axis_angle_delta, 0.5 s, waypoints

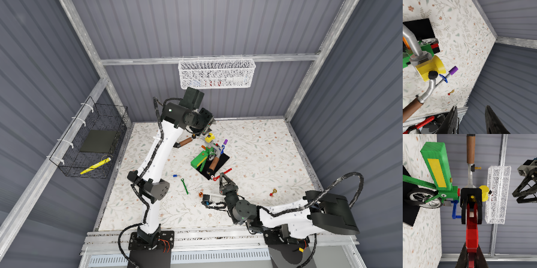R 207 -20 212, 97 25 2, -3 3 100, 7. L 371 19 358, 38 -58 -72, 43 -58 69, 33. Camera -118 74 898, 64 -1 -77, -3 -100 -1

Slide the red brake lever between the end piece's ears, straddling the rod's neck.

right position: 0.0 0.1 0.0; rotation: 0.01 0.43 0.90 0.3; gripper: 0.0
left position: 0.8 -3.2 -4.0; rotation: 0.59 -0.49 -0.65 28.0; gripper: 3.4
